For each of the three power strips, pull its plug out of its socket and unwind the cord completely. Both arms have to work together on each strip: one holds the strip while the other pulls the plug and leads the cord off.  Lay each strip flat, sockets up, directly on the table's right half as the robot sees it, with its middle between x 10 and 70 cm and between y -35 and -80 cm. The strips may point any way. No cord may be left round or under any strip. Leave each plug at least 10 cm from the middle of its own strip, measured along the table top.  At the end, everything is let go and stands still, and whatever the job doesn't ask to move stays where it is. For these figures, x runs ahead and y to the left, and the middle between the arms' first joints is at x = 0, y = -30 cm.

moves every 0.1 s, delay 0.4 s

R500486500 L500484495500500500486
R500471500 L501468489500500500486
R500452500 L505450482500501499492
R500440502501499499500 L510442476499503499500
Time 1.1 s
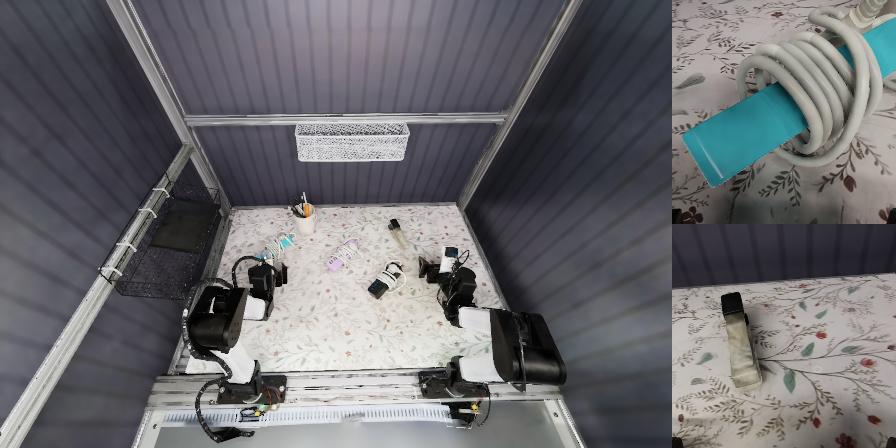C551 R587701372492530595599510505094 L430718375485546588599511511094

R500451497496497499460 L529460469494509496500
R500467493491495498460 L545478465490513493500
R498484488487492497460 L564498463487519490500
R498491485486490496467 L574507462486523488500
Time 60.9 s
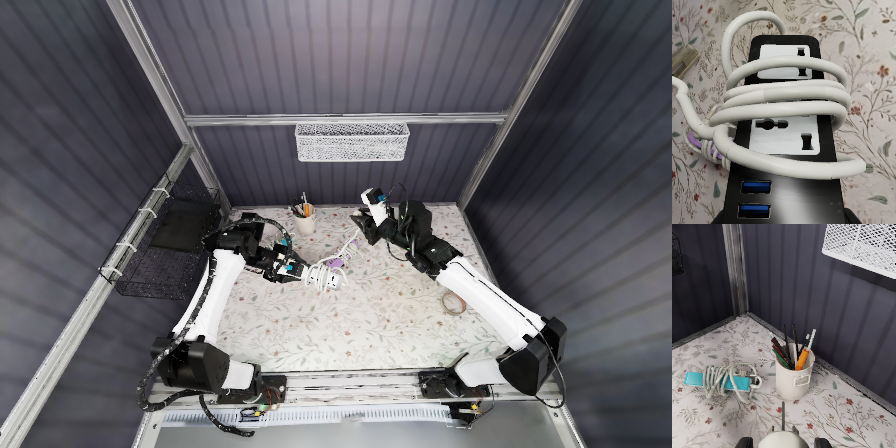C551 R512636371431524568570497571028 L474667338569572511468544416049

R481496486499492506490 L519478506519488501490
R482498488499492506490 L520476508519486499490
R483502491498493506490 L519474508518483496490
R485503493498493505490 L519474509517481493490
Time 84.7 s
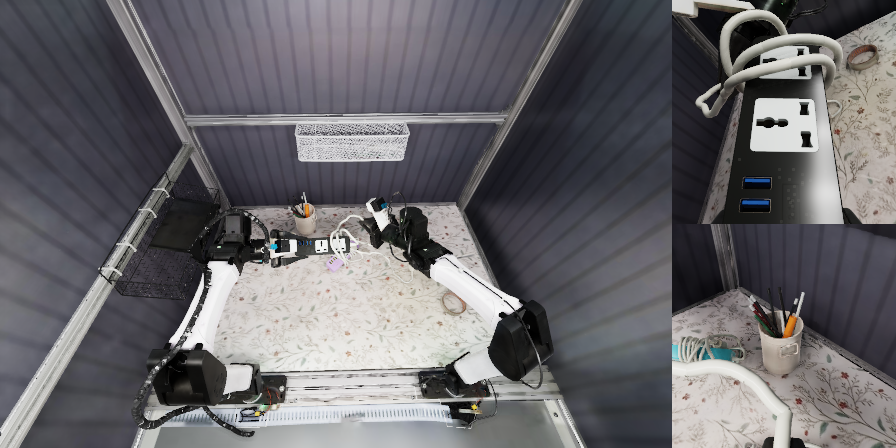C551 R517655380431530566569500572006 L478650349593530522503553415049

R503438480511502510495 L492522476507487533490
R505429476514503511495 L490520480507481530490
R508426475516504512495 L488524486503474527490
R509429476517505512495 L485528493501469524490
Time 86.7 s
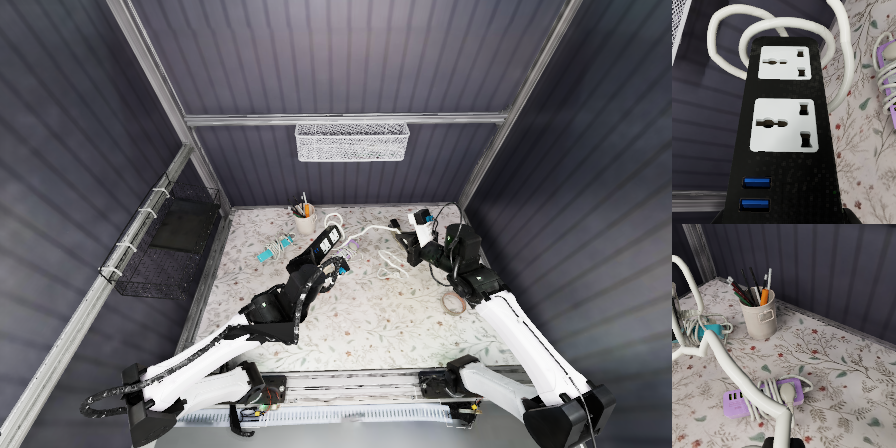C551 R544652360443536574580507559006 L482653345512534593544582464049

R488518538512498500495 L510489497507538468490
R486511538512497500495 L520492492503548471490
R486500539512497501495 L525496487497556477490
R486492540512497501495 L530500481493562482490
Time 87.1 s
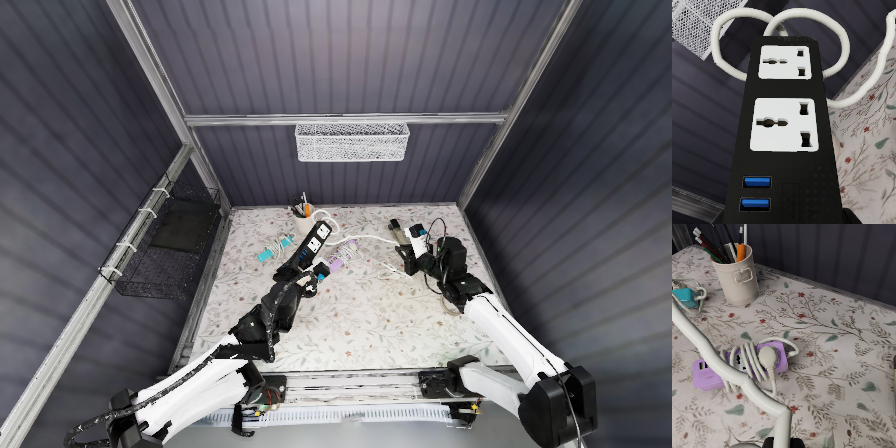C551 R546672365446542573582508556006 L474654346520514597565572477049

R488474544513497501495 L532503477489565490490
R490462547514497502495 L531504473486566497490
R495447545514498503495 L527501470487563506490
R498441540513498503495 L522500467489559512490
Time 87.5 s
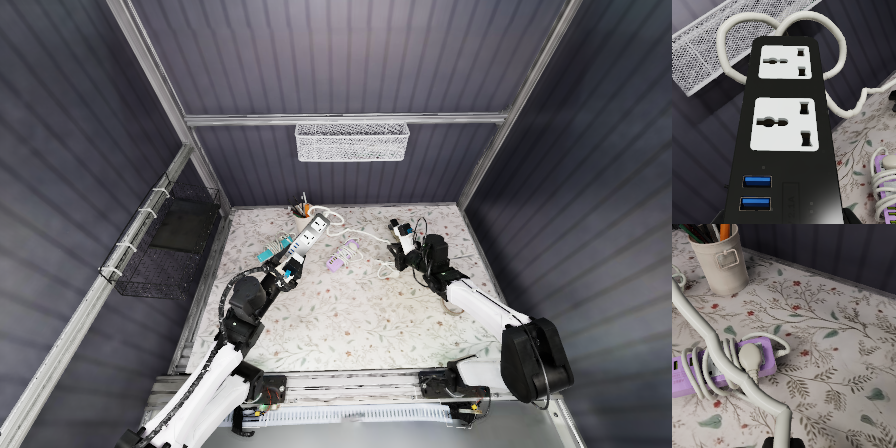C551 R543684375446544572582507557006 L470651349551500586573553457049

R506432529511499502495 L516508465491550520490
R512428520509501502495 L511520465491542524490
R515420510508502503495 L507530466492533530490
R515414503508502503495 L504530468496529537490
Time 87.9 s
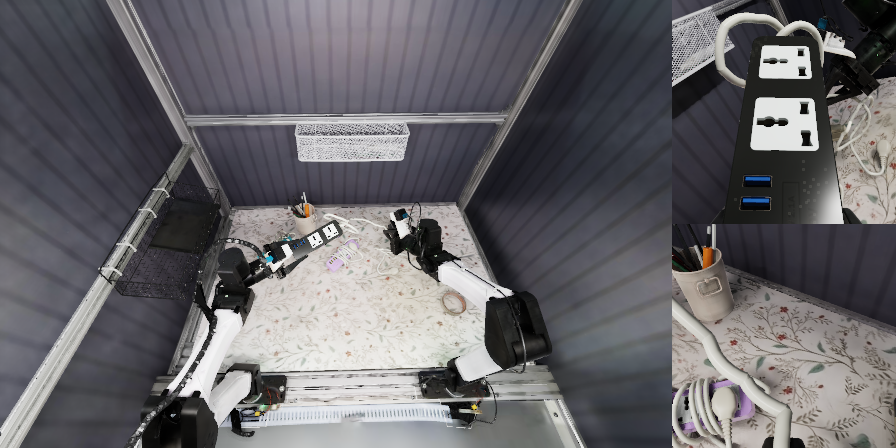C551 R542678389446539574582505557006 L475649349586506550543546422049

R510435498507501502495 L503526467496525532490
R506456496506500502495 L502523465495521527490
R503478494504500502495 L501524463491517520490
R501483496504500501495 L500525464487513513490
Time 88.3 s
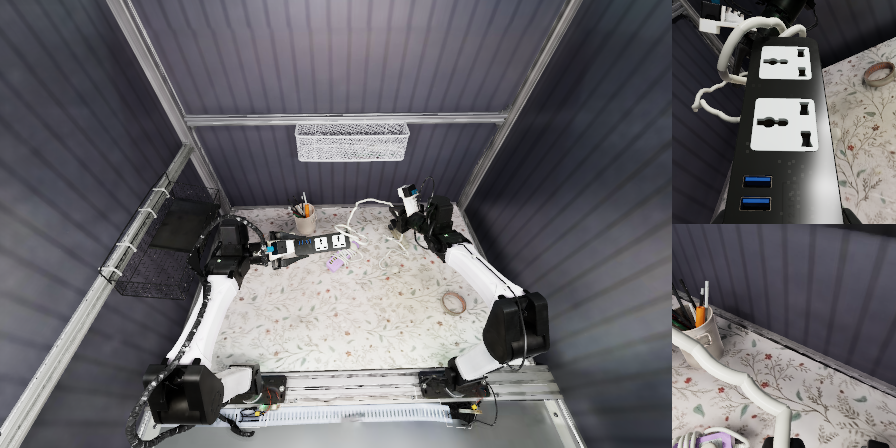C551 R545657397446532578583503556006 L478648349594521527512553416049

R501480497506501501495 L500524467484508507490
R502477499508501501495 L501520472483506503490
R502477499508502502495 L503515476484504501490
R502478500508501501495 L503512479485504499490
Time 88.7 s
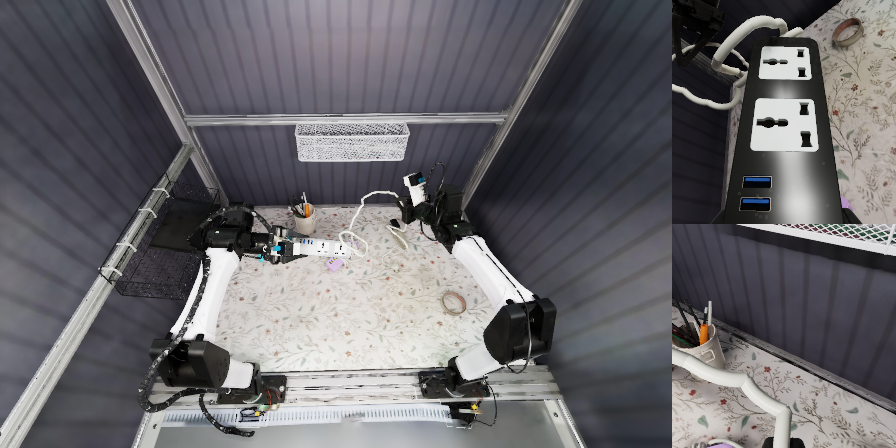C551 R547649397446532578583504556006 L478649348590540518489562422049

R502482501507501501495 L503510481486503499490
R502489502504501501495 L502508483487502499490
R501495502 L502505485488501498490
R501498502 L501503487490500498490
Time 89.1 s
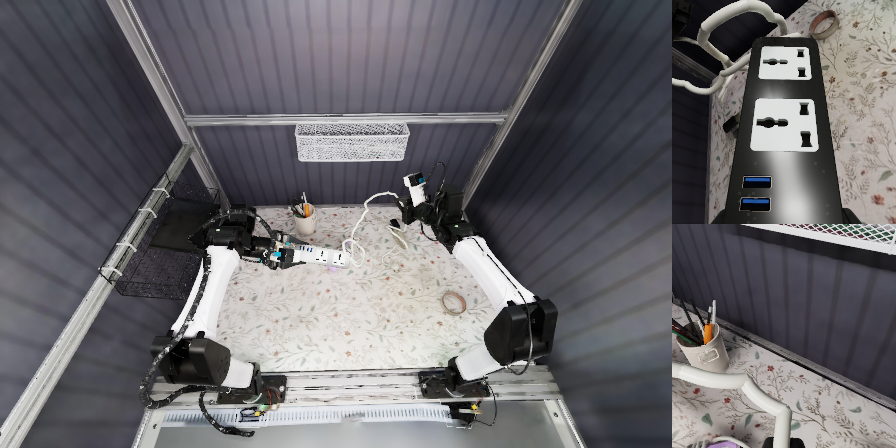C551 R547647396445531578582504557006 L478652344588545514482559421049

L501502491492500498490
L501502493494500499490
L501501496496500499490
L500501498
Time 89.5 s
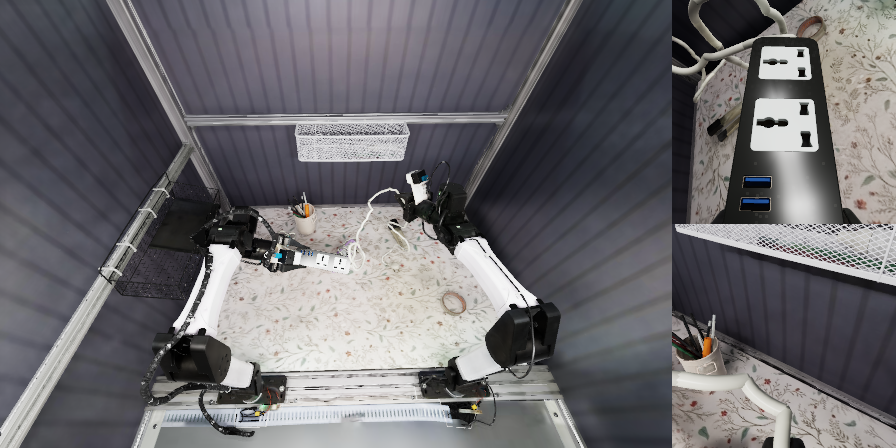C551 R547644396445527579583502556006 L478654342588546509481554418049

hold
R500502500
R500503500
R500503500
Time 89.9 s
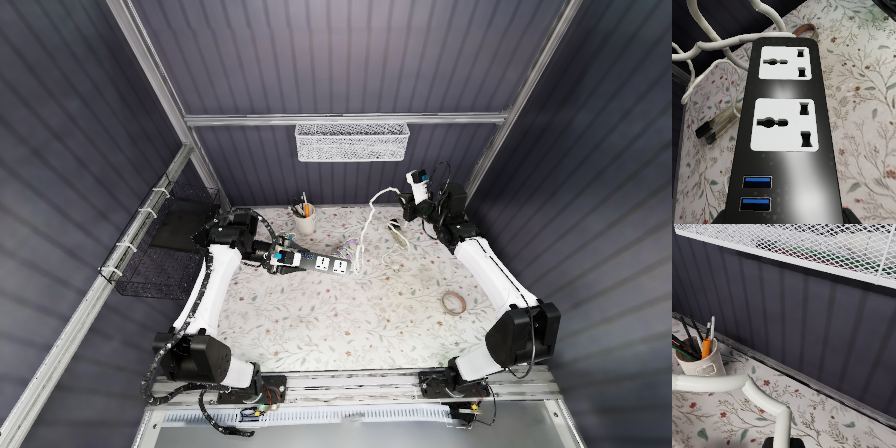C551 R547643396446526580583502556006 L478654340589546507481550415049

R499503500
R499503500
R494474499504499503495 L500502502508499511490
R490446499508498506495 L499504502515499522490
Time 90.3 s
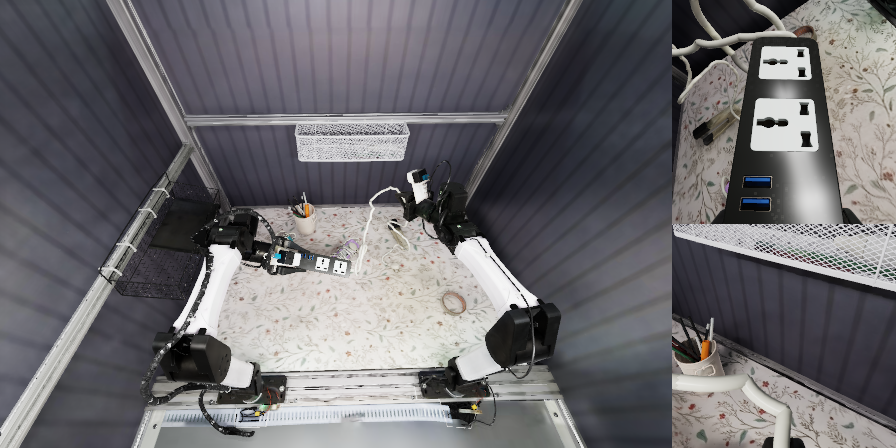C551 R547643397446526580583502556006 L478654340589545506481549415049

R481426496513496509495 L497506503521496532490
R476420496515496511495 L492505502526492539490
R480432491513498512495 L487507501525485542490
R485441486512500512495 L481511505523479543490
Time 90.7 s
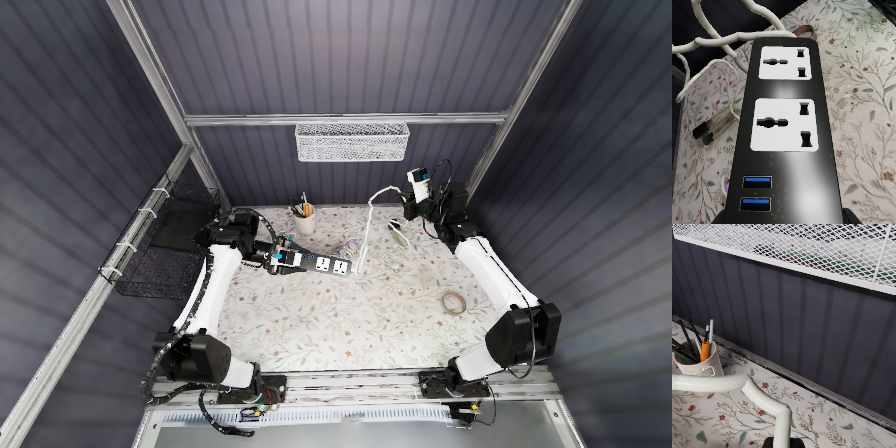C551 R547640396445525580583502556006 L479655340588547506480549415049

R495450477510502511495 L477517509517472541490
R500452467510502510495 L474518516515466537490
R507457459510502508495 L473512521514460530490
R514465457509503506495 L471505521515457524490
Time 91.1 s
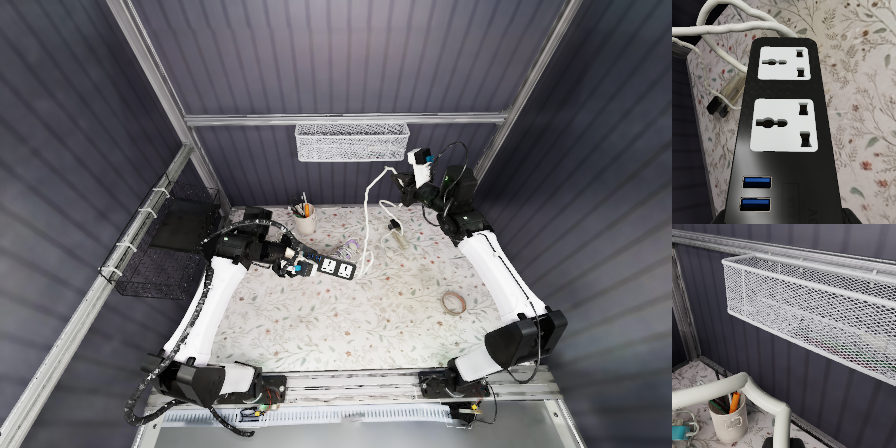C551 R538618392438509578578500563006 L483654339572566522466561429049

R526481464505506505495 L469505517514454517490
R535491471503508503495 L468504514514452512490
R548506477499511502495 L467502513516451505490
R554514478498512500495 L467499514519451500490
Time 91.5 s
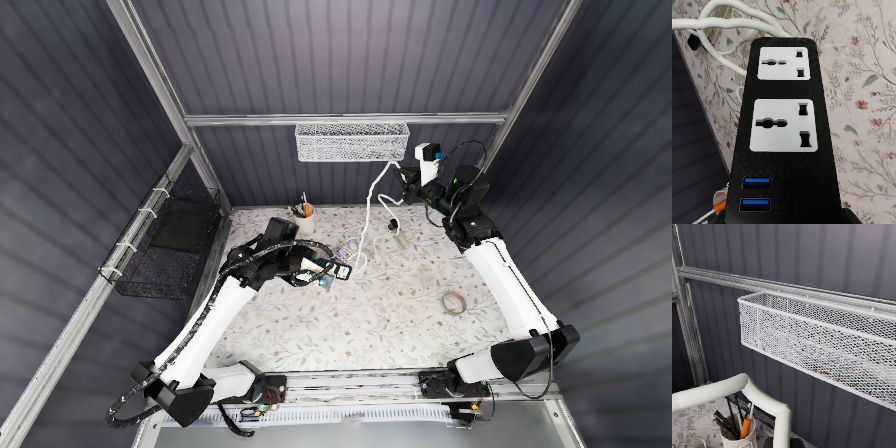C551 R538608384438500578578501562006 L484658339544578544464560429049

R557527479495512498495 L467494514524453493490
R556536480493511496495 L468488514529455488490
R551549485490509494495 L470482514534461481490
R546562489487507493495 L472475515538465476490
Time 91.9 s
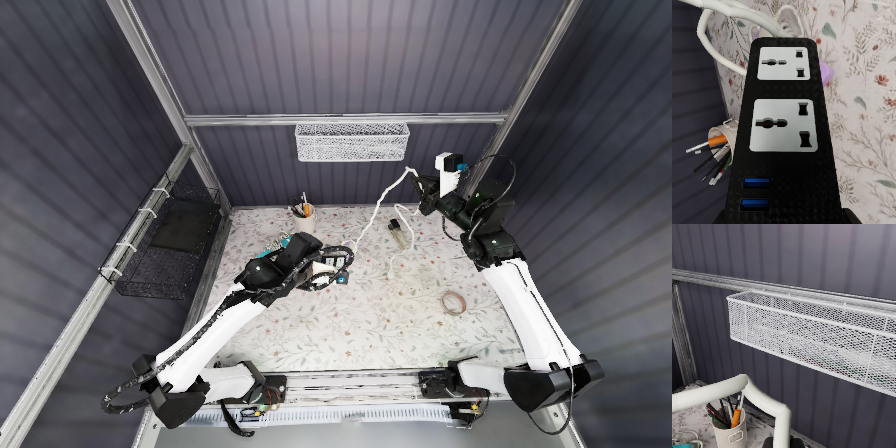C551 R550609376445501584584501555006 L484660341522575563487566426049

R533579497485504493495 L475470515539473471490
R523594502484502493495 L480462516541479465490
R506602510485498494495 L487455515539489458490
R496602515488495494495 L493445515537498452490
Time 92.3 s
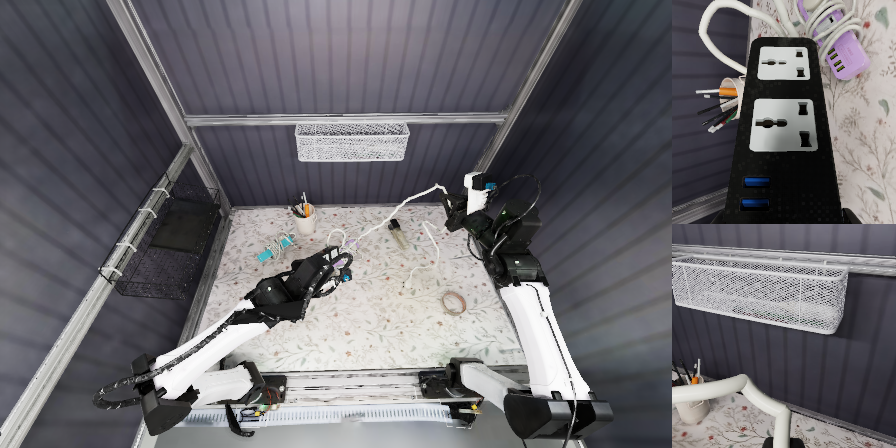C551 R571620371460510591592502540006 L482663341509561579517577439049

R486591525493493495495 L498439513532510449490
R480583532496493495495 L501438510527519448490
R474565538499492496495 L506441505520530452490
R473551541501493496495 L511444500515539455490
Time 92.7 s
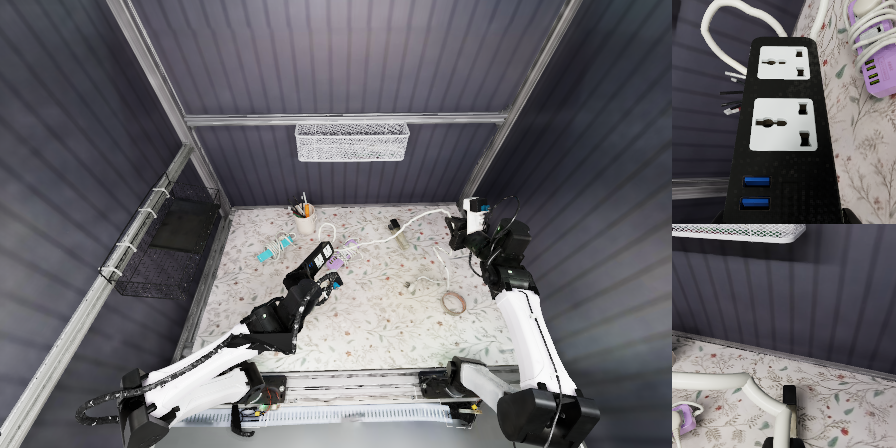C551 R581647372468527591595504532006 L477669342511540591540582459049

R478530541504494497495 L516447494509547462490
R481517540504495497495 L520450487506553468490
R492493533505497498495 L523454482503557479490
R500478526506498498495 L523457478502558487490
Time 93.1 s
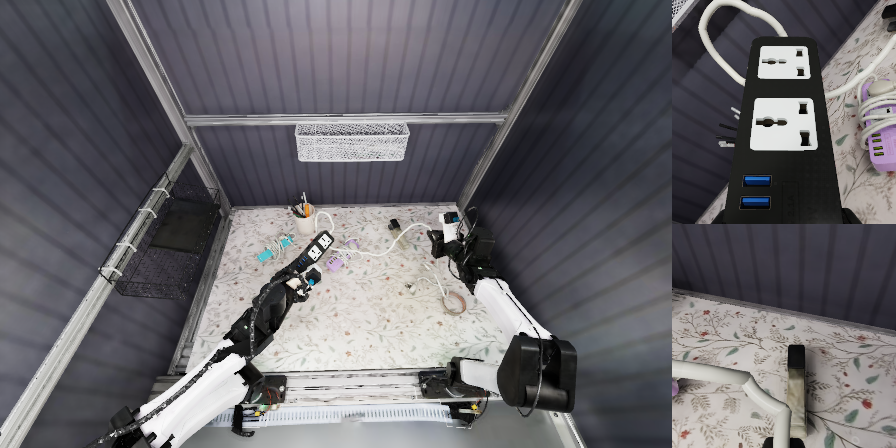C551 R577674382465536586593505536006 L473665346536520591566564460049

R511464513505500499495 L519454477505555498490
R517459505502502500495 L514455477509551505490
R523449499500503501495 L508467479511543515490
R522435494500502501495 L504485481510536521490
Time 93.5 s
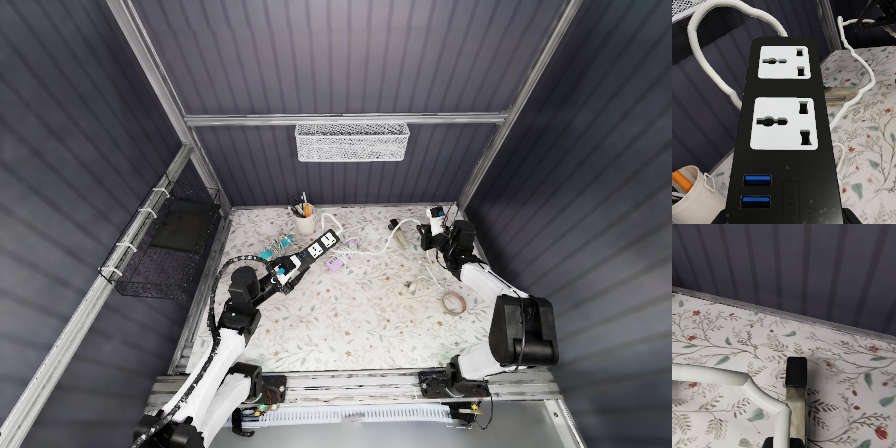C551 R573679394463535586592504538006 L474664347574513566558536427049

R515418492503500503495 L500503480511526528490
R509412490506499504495 L498511481513522535490
R495419490507496507495 L496513482519517544490
R485427491508494508495 L494517481524512550490
